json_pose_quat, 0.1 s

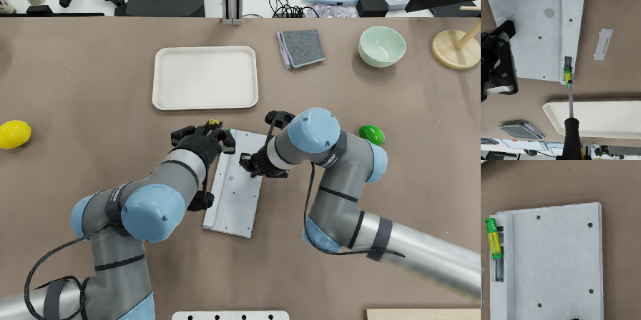R 451 -63 25, 7 28 -96, -21 -93 -29, 0. L 505 33 177, 76 -22 -61, 20 97 -10, 24. Camera 190 -15 789, 36 -1 -93, -1 -100 1
{"right": {"position": [0.451, -0.063, 0.025], "rotation": [0.146, -0.983, 0.107, -0.020], "gripper": 0.000}, "left": {"position": [0.505, 0.033, 0.177], "rotation": [0.433, 0.070, 0.894, -0.092], "gripper": 0.024}}

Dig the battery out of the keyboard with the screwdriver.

{"right": {"position": [0.449, -0.061, 0.025], "rotation": [0.146, -0.983, 0.106, -0.018]}, "left": {"position": [0.503, 0.041, 0.195], "rotation": [0.432, 0.070, 0.894, -0.092], "gripper": 0.000}}
